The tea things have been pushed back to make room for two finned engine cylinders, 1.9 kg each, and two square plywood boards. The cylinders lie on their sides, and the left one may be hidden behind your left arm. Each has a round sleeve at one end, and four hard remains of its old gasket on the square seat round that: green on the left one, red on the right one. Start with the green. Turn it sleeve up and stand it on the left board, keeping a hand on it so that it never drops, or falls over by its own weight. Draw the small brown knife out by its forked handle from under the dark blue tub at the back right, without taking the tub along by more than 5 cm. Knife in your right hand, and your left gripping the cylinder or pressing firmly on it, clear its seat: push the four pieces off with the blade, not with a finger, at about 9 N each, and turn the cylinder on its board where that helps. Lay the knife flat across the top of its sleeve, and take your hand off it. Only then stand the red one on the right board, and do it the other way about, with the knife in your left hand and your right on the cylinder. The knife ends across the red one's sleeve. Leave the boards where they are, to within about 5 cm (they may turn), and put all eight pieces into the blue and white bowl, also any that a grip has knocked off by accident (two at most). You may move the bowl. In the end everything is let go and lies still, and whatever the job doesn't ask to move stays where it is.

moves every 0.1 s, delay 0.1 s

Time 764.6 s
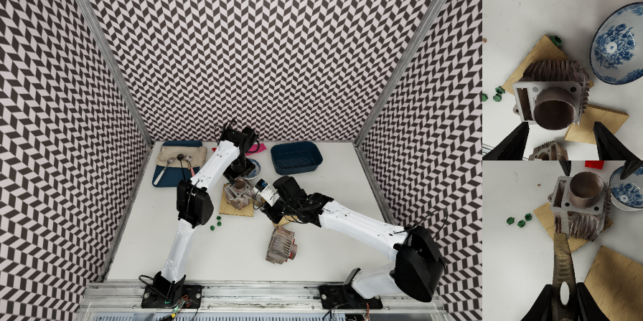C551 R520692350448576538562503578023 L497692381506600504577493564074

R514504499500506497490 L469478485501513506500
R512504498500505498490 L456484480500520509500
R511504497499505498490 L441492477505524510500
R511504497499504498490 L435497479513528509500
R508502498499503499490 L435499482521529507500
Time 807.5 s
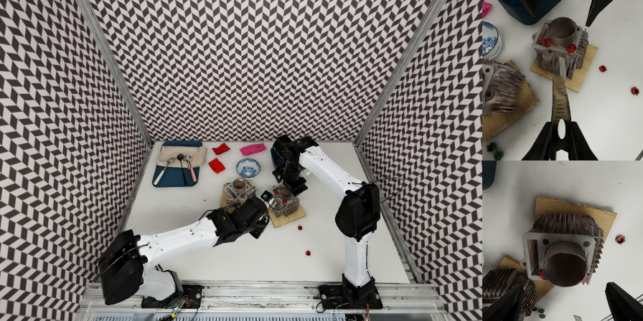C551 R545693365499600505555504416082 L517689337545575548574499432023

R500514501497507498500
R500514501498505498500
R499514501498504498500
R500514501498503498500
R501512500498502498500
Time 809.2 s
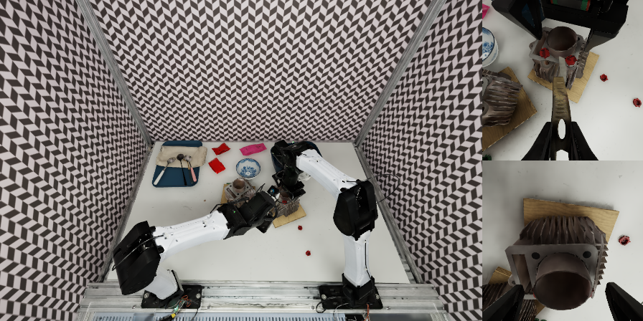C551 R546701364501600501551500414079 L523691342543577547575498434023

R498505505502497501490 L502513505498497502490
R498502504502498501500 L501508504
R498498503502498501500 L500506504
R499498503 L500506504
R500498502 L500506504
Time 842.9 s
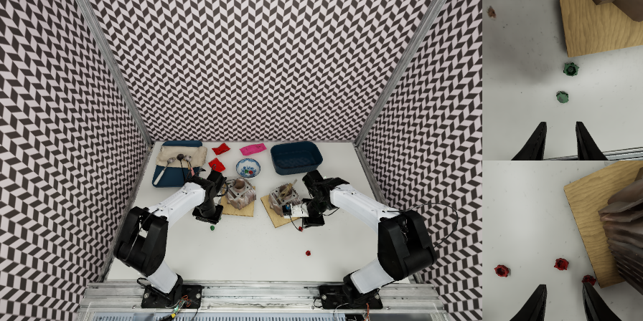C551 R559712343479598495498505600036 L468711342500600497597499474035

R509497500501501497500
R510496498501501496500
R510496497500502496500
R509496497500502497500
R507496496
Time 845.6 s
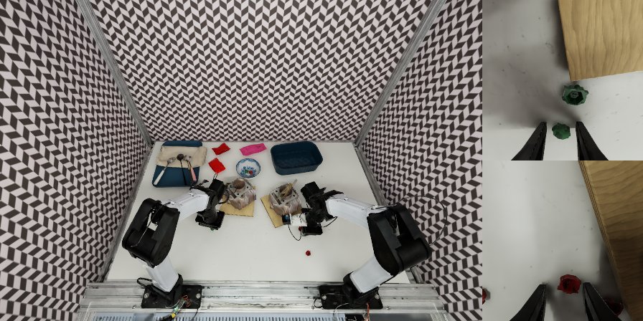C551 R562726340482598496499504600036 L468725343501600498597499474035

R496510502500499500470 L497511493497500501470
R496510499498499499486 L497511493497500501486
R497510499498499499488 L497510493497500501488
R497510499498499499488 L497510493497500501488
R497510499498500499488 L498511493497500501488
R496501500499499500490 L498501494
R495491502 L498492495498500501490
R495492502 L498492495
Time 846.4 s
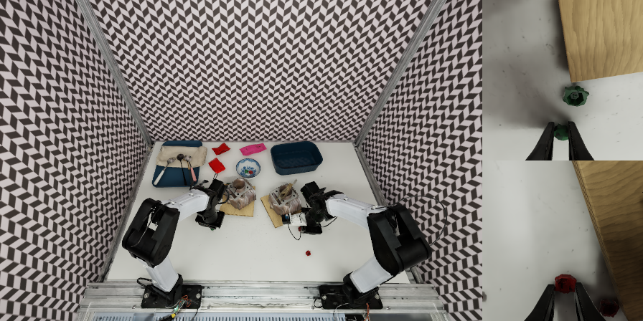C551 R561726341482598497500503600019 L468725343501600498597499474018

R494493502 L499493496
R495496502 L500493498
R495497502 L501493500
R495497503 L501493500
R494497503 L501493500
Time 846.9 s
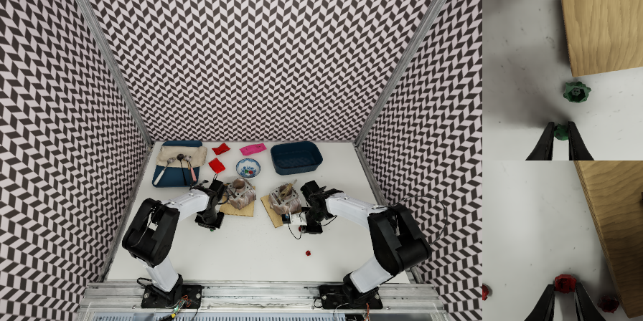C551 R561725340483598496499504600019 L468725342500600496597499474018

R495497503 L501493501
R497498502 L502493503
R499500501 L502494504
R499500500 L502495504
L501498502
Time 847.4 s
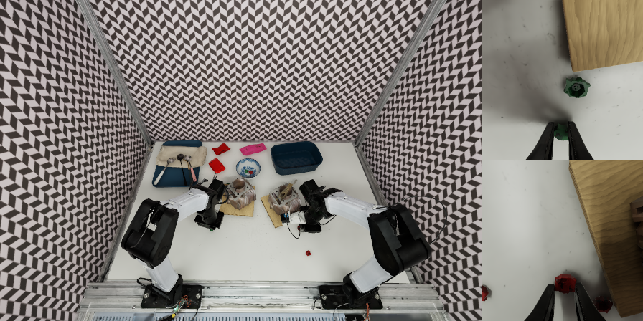C551 R560724341482598497498503600019 L468723342500600496597499474018

hold
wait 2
L501493501
L501485501
L502470504502499498490
L503460507503498497490
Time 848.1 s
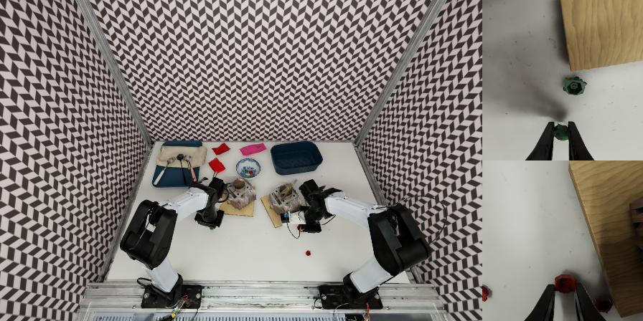C551 R560724341482598497499503600019 L468720343500600497597499474018

L509452520505499494490
L514450531506500491490
L521451544506502489490
L524454552506504488490
L528464559506507489490
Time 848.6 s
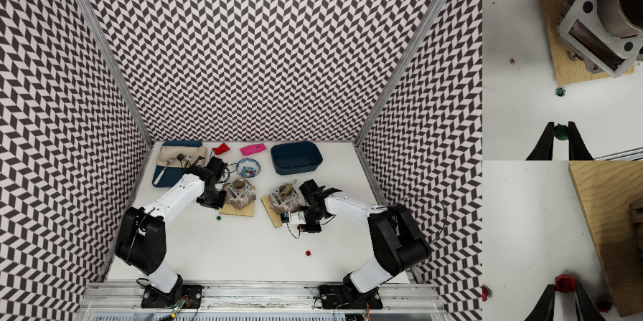C551 R560724341482598497499503600019 L475697356512599511596491474018

L532472561506509490490
L536485564507511493490
L540495568508511495490
L542515569509513498490
L544529568510514501490
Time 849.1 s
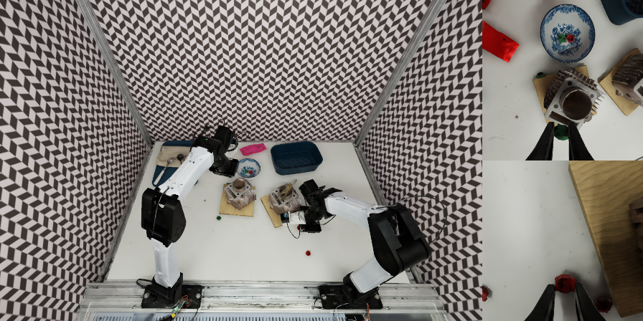C551 R560724341482598497499503600019 L490684385525594524592485464018

L545547562510516504490
L546557559512517506490
L535562546510515508490
L524562536508514508490
L512552525506510506490
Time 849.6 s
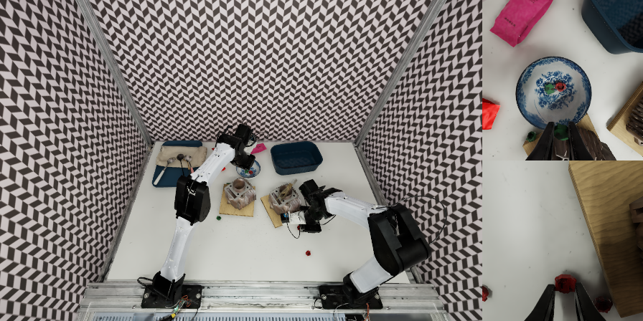C551 R560724341482598497499503600019 L506702404526593527585492448018

L507543521506507503490
L505534517506504502490
L504534514504503501490
R501493500 L502531510502503501490
R501486500 L502528507501502501490
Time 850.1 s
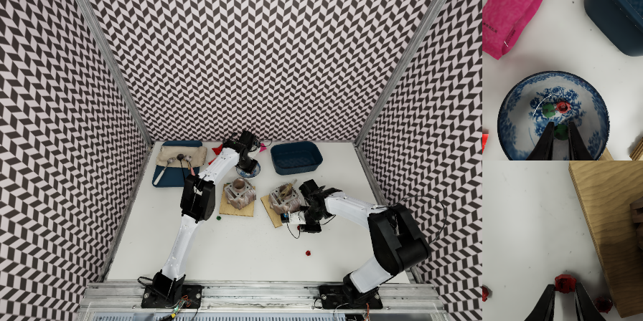C551 R560724341482598496499503600019 L509712409525592530582497443018

R501469503502502501490 L500525505501502502514
R500454505503504502490 L500522505501502502513
R494436515506509504490 L499514503500502502510
R488427523506514506490 L498505502
R481429531505519508490 L497487498500500501500
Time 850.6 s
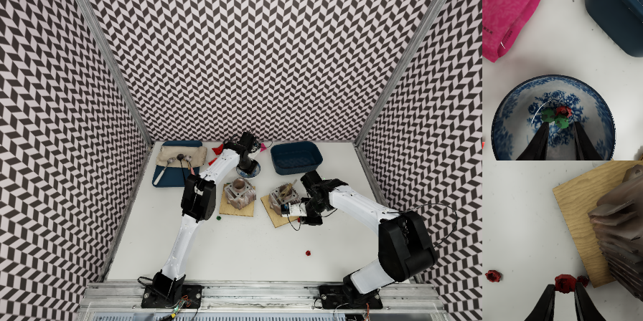C551 R558709346480598502503499600019 L509714409525592530581497442030

R476434535503522509490 L495468496501499500500
R469449541500523510490 L487451485502494496500
R463464546498524510490 L480435475504490493500
R457486553496523511490 L470426459504486489500
R453499558497523511490 L467424455506483486500
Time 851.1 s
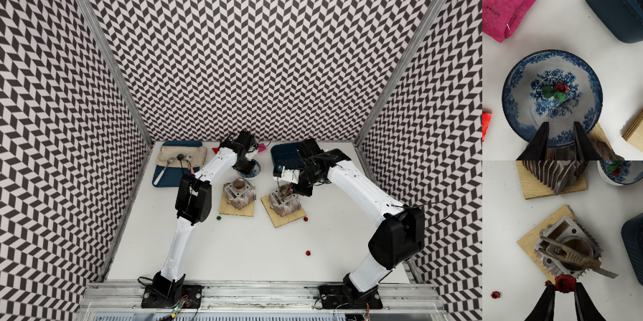C551 R546684366470594516528492596019 L504705401523593528584495445030

R450514563498521511490 L463445447505483486500
R449521565500520511490 L460466442504483487500
R448527567503519512490 L459494439503485492506
R448528570505519513490 L461508439504486495506
R449531569507518513490 L465523445507488500500
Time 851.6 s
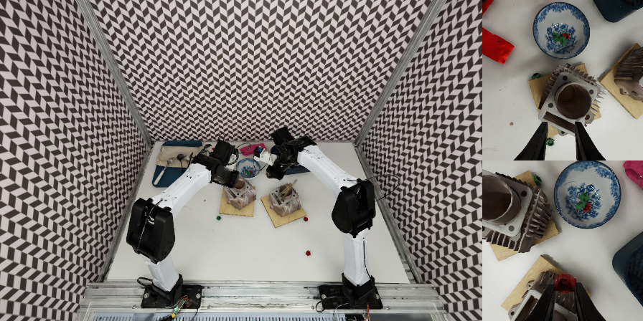C551 R527694389465592519549501587019 L488690373527590534591488461034

R450533569509517513490 L467533450509489504500
R460535556508514511490 L473539462510491506500
R468534546508511509490 L479540471510492507500
R480529533507508506490 L487530491509493504500
R486523528507506504490 L493520504509494502500
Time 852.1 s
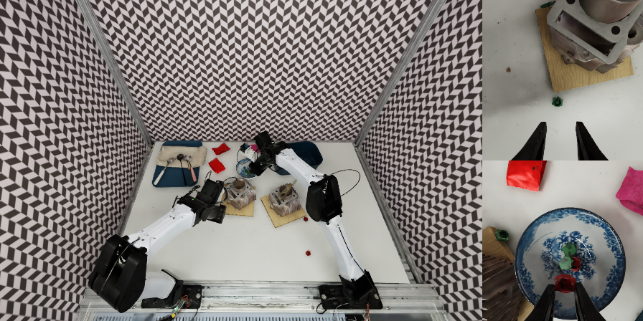C551 R511713407459587527562505578019 L474707348516591537595496469035

R490517523507504503490 L499506513508495500500
R492514521508503502490 L501500512507497499500
R495507517507503502490 L501500508505498499500
R497504514506503501490 L500501505503498500500
R500505511505502500514 L499503503
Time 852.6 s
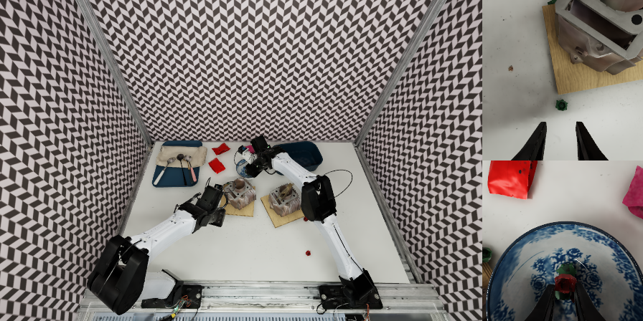C551 R508719411458585530564505577019 L474710350514589543596498472035

R501506510504502500512 L499503502
R501506510504502500509 L499503502
R501506509504502500500 L499502501
R501506507503502499500
R502505505
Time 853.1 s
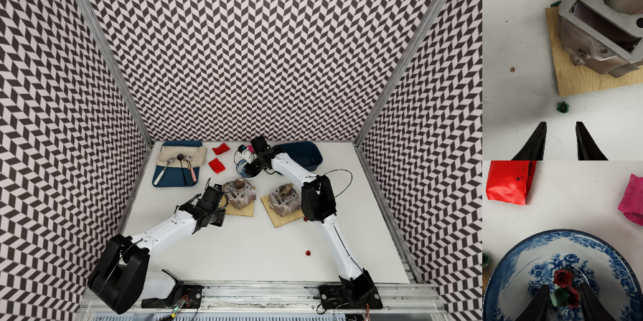C551 R508719413457584532565504576030 L473710350513588545596499474035

R503495501
R504486499
R508468494
R512450491
R523435475498500498500
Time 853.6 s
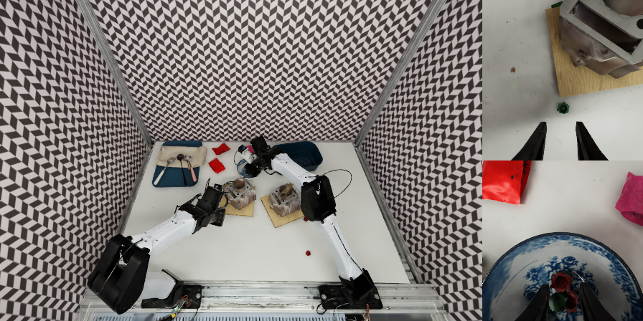C551 R508720413459585533565503576030 L473710351513588545597499474035

R531418462498501496500
R539412443497501494500
R544415433497501493500
R548431422495502491500
R550446418494502489500
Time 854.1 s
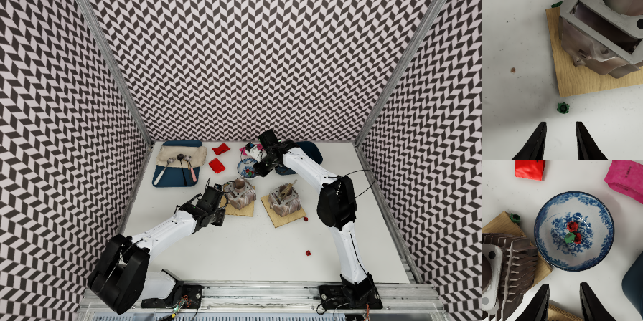C551 R520699395466590528567503574030 L473710351513588545597499474035

R550460414493502488500
R549467412493501489500
R551480411492501489506
R553491412492502490506
R553506414491502490500
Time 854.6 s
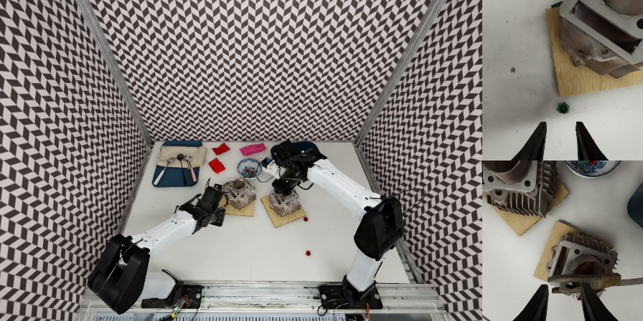C551 R539689363480596519568500573034 L473710351513588545597499474035

R551516416490502491500
R549524420490501491500
R547528423491501492500
R541532433492501493500
R535535442493501495500
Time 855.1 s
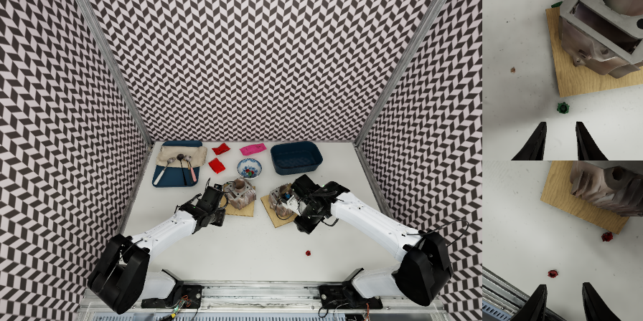C551 R558701330493600505570501572035 L473710351513588545597499474035

R522529464495501497500
R511522481
R501508496
R499500499502500502500
R499495499
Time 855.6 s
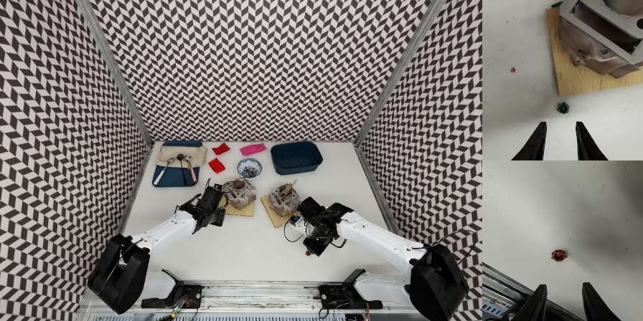C551 R566713317498600497571503571035 L473710351513588545597499474035

R500495497
R501495497
R501495496
R501495496
R501496496
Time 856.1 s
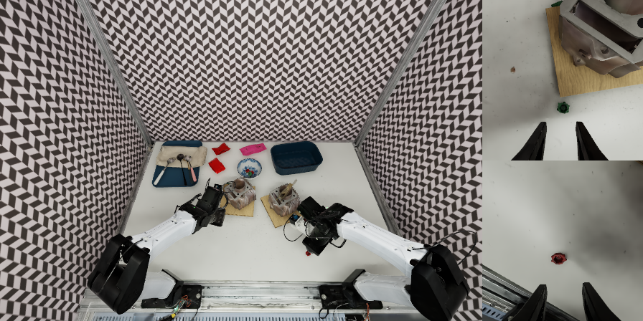C551 R566713318497600499571503571035 L473710350513588545597499474035

R502497496
R502499497
R501499498
hold
hold
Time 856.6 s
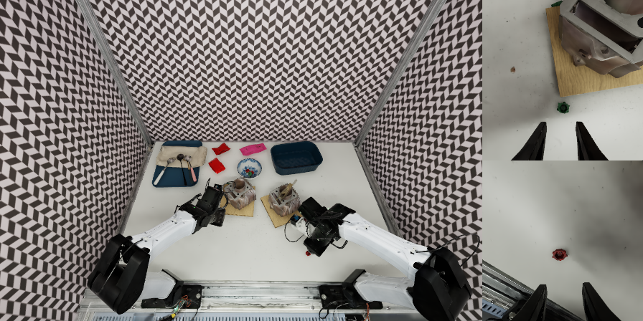C551 R566712317498600498571503571035 L473710350513588545597499474035

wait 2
R498506501 L501506501
R497513501 L502512503
R495525500 L503522506
R493534500 L505527509
R493534502 L506523512503500498500
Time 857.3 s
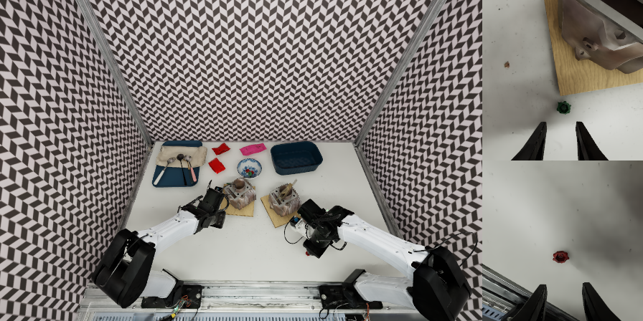C551 R566715316498600498570503571035 L473716350511590542597500474035

R493529505 L506516514505500497500
R494523506503501502500 L507509515506500496500
R495521505502500502500 L505508513505500497500
R496519503 L504508509503500498500
R497518502 L501510504
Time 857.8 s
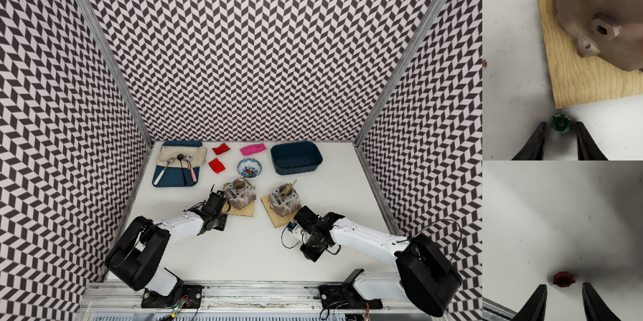C551 R565725316498600498570503571035 L474724352512590543596500474035

R498513502 L498513499499500500500
R498509501 L496516494497500501500
R498508501 L495516492496501502500
R498508501 L493515490495500503500
R498508501500500500470 L493516488494501503470
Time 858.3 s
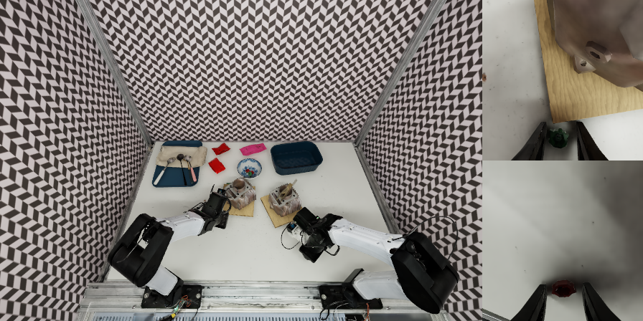C551 R565726316498600498570503571035 L476724354514587547597499474035

R498508501500500500470 L493516488493500503470
R499508500500500500485 L492516487493500503486
R500508499499500499485 L492516487493501503487
R500508498499500499485 L492516487493501503487
R501508498 L492516486493501503487
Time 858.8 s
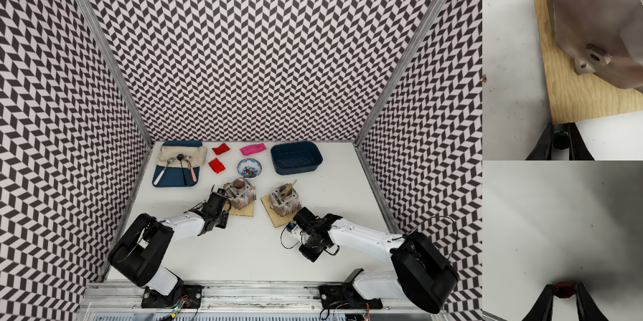C551 R565726316498600499570502571022 L476724355514587548597499474019

R500499499 L494504490495500502490
R499490500500500500490 L496493494496500501490
R498490501 L496493494496500501490
R498491501 L496494495497500501490
R499494501 L498494500
R499495500 L499494502
R499495501 L500494502
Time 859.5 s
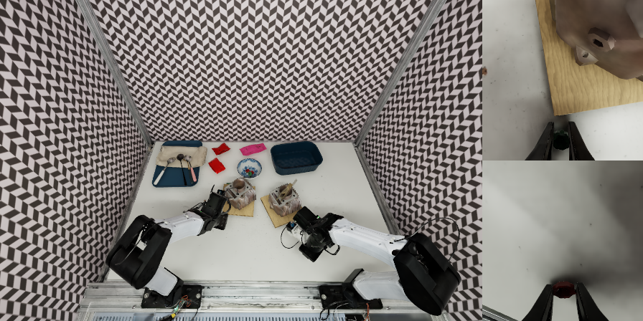C551 R565725316498600499570502571022 L475724353513588545596500473019

R499496501 L500493502
R498496502 L500494503
R499497501 L501494504
L501494505
L501495505
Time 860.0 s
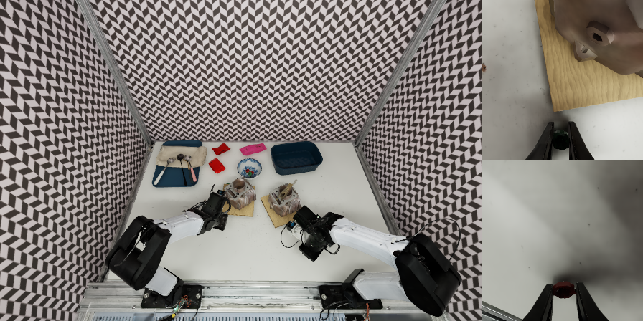C551 R565724317497600499570502571022 L475723352513589543596499473019

L501496504
L501498503
L501499503
L500499502
L500499502
L501499502
L501499502
hold
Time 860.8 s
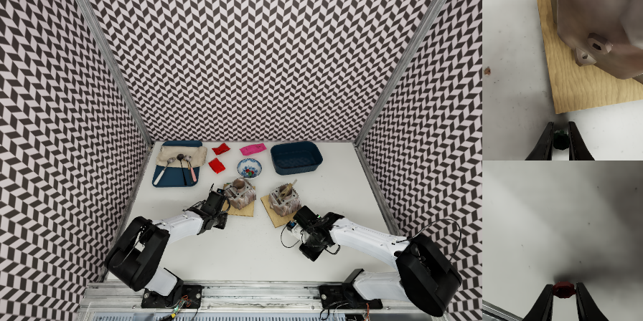C551 R565724317497600499570502571022 L475723353513589544596499474019

hold
hold
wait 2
R500493500
R499486501
R496472503
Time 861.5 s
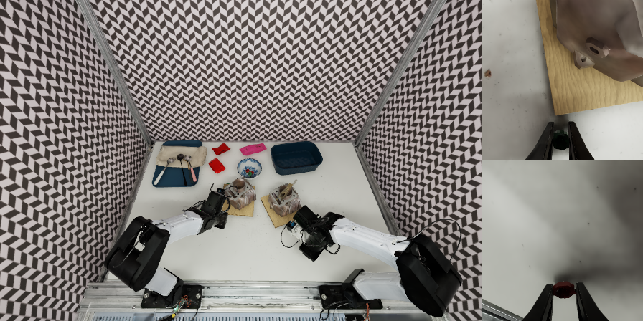C551 R564723317497600500570502571022 L475722353513588545596499473019

R494463504500499501490
R483461512501495502490
R474464518501492502490
R462469526502489503490
R456475532501488503490
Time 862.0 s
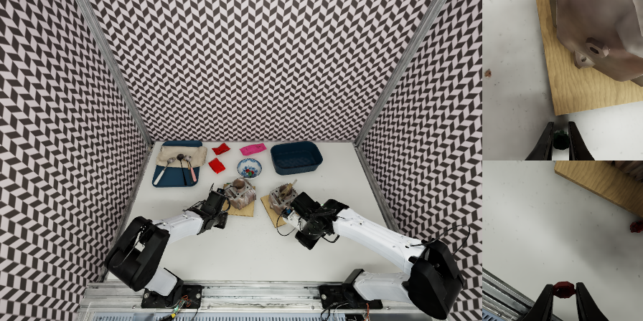C551 R556707325492599506567501574022 L475722353513588545596499473019

R453480536502487503490
R450481539503487504490
R450483542504487505490
R450484544505487505490
R454488549505488506490
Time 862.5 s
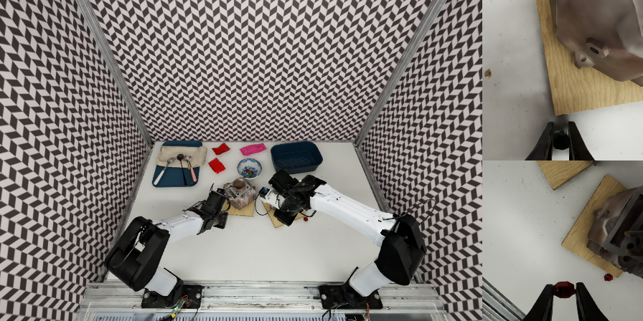C551 R535696343484598512557499582022 L475722353513588545596499473019

R456491553505489507490
R465497560504492508490
R473502567503494509490
R483508573503497510490
R486512575503498511490
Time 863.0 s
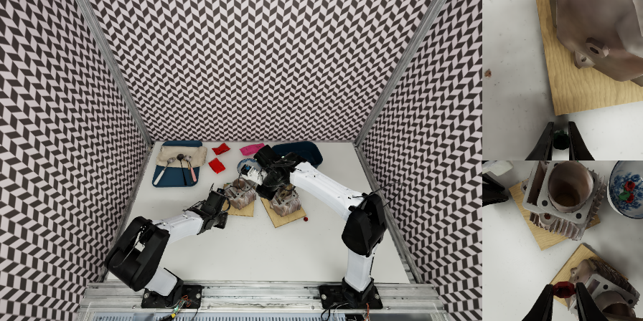C551 R519690367473594518550497587022 L475722353513588545596499473019

R486517573503498512490
R484519574504497513490
R483528572505497514490
R482535570505496514490
R482544556504496511490
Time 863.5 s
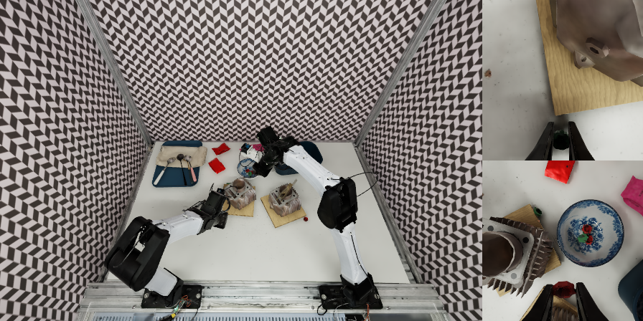C551 R515696396461589524552500585022 L475722353513588545596499473019

R481549545503495509490
R484547527502495506490
R486541519502496505490
R489533513502497504490
R491530511503497504490
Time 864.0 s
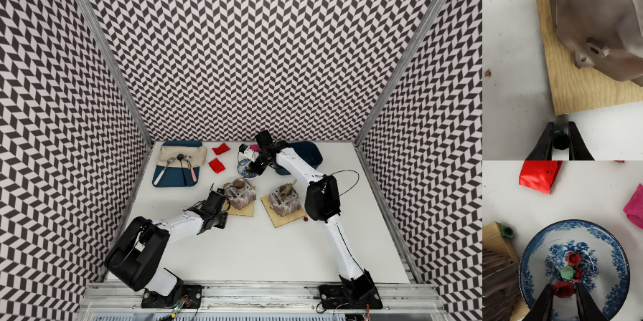C551 R510711408455586524550503586022 L475722353513588545596499473019

R494527508501498503490 L500493498
R497525506 L499486496
R498519506500498502514 L499470497
R499516505500498502509 L499457498500500498490
R500508504500498502506 L503447510497501497490
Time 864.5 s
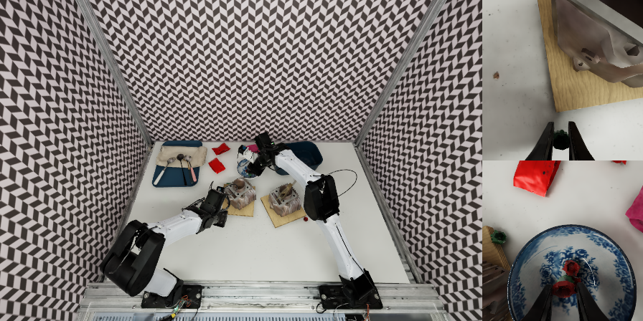C551 R509714410453585525550502587028 L475716354514588546596498473019

R501501503 L504446518494501496490
R506483499 L508450529491502497490
R511467496 L512459531488504497490
R525456485500501501500 L519474534486506498490
R537447474499504501500 L524483537486506499490
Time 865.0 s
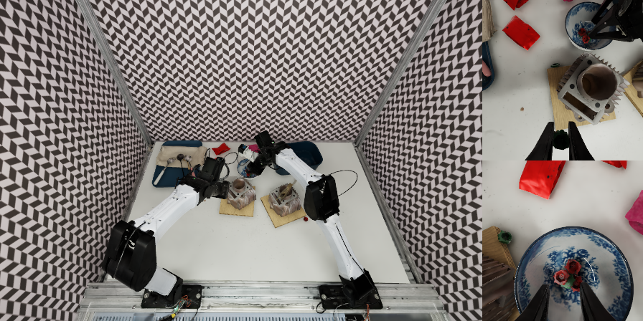C551 R510712409453585523549503587030 L480689371521585549596491474019

R547439462500506502500 L530497541488507501490
R548433461504508503500 L534507544489507503490
R548443458505509504500 L535522543491508506490
R548454457505511504500 L537532542493508508490
R549466457506512504500 L537544537494509509490
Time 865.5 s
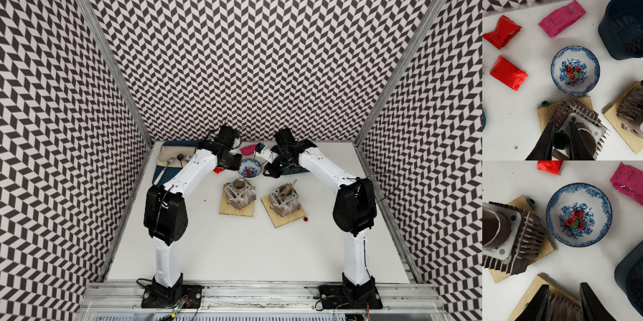C551 R528693390455586524556505583030 L493686396524588542594489469019

R551472457506514504500 L539551534496509511490
R552481457508515505506 L533558524496508511490
R552488458508516505506 L526562516495506511490
R550506459508517504500 L514556505495503509490
R547518462508517504500 L507548501496502507490
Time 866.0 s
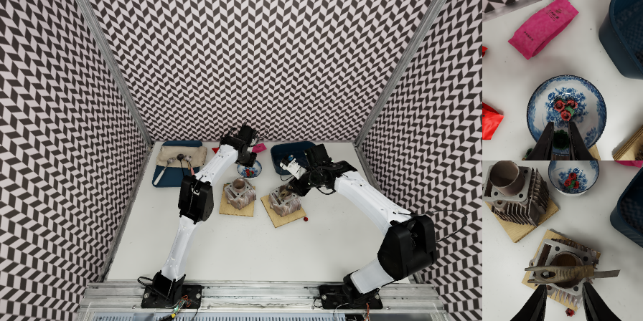C551 R549687367456583534568505573035 L507705412521590537592495460019

R544532465508517503500 L504537498497501505490
R542538469509517502500 L504532499499501503490
R536540478510516502500 L504528498499501503490
R531541484510515502500 L504525496498501503490
R520531498509511501500 L504519496498501502514
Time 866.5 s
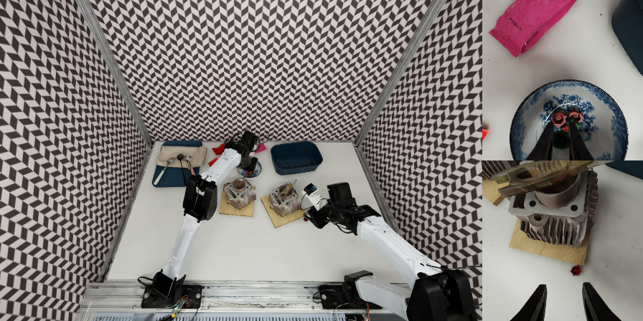C551 R565702348462582543580505560035 L508713413519592536592497460019

R511521507508508501500 L504516496499501502512
R505505515509505501500 L503508494498501503509
R504499514508504501500 L502499491498501503500
R504498510505504500500 L498480489498501502500
R505499507504503500500 L496463489
